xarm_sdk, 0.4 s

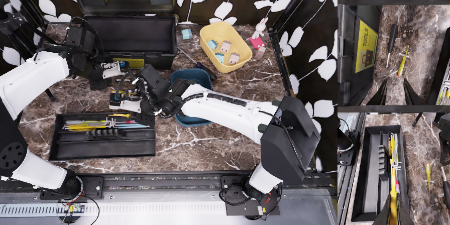R 226 104 114, -1 64 -77, 100 0 -1, 12. L 375 194 98, 30 -29 -91, -95 -19 -25, 33. Camera 0 0 700, 38 -3 -93, -1 -100 3
right.set_servo_cartesian([225.8, 104.3, 113.5, -178.9, -39.6, 89.2])
right.set_gripper_position(110)
left.set_servo_cartesian([375.0, 194.1, 97.8, -164.7, -19.2, -83.7])
left.set_gripper_position(301)

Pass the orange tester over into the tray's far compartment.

right.set_servo_cartesian([223.6, 101.9, 86.6, -180.3, -25.1, 91.7])
right.set_gripper_position(0)
left.set_servo_cartesian([368.7, 204.7, 70.6, -177.8, -2.0, -93.8])
left.set_gripper_position(307)
